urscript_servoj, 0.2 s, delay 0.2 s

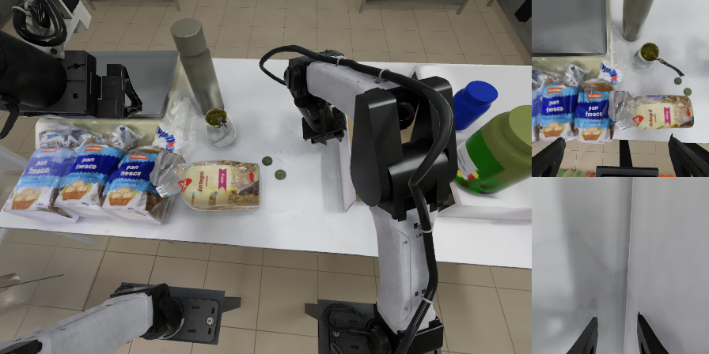R joints 20 135 108 -68 28 18, 435 -131 32, 10 -46 -88, 5 -89 46, 33. L joints 13 78 99 -84 6 11, 277 256 313, 47 0 -88, 2 -100 1, 92. Camera 52 -1 566, 44 6 -90, 8 -100 -3
servoj([0.3515, 2.3574, 1.8922, -1.1889, 0.4896, 0.3063]) # right
rq_move(163) # right
servoj([0.2270, 1.3592, 1.7326, -1.4727, 0.1122, 0.1862]) # left
rq_move(0) # left

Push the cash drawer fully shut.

servoj([0.1704, 2.1977, 1.7247, -1.0426, 0.5699, 0.0897]) # right
rq_move(164) # right
